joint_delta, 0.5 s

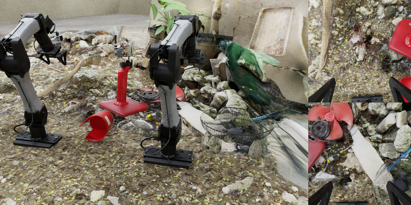R joints -13 76 96 -83 -6 -11, 273 -344 305, 48 -1 -88, -1 -100 0, 95. L joints 10 73 92 -82 6 12, 266 327 297, 46 -3 -89, -6 -100 0, 93. Camera -841 -418 622, 89 19 -41, 21 -98 0

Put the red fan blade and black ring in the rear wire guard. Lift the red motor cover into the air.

R577536462572541575500 L294357361545400567489
